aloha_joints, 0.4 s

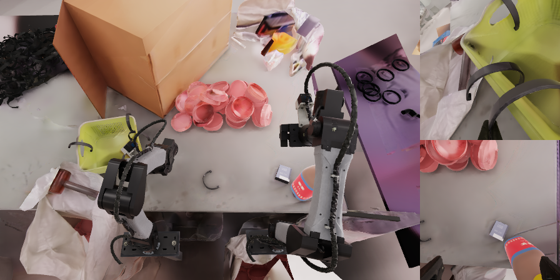R joints -12 76 98 -84 -7 -12, 271 -268 319, 48 2 -88, 3 -100 -1, 93. L joints -12 100 50 -54 -66 -76, 262 329 101, 11 91 -40, 85 -29 -44, 3. Camera -100 -12 974, 48 2 -88, -1 -100 -2
[-0.216, 1.737, 0.868, -0.935, -1.153, -1.321, 0.03, -0.213, 1.327, 1.715, -1.474, -0.120, -0.211, 1.00]

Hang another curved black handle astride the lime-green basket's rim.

[-0.217, 1.748, 0.872, -0.955, -1.164, -1.333, 0.00, -0.213, 1.327, 1.715, -1.474, -0.120, -0.211, 1.00]
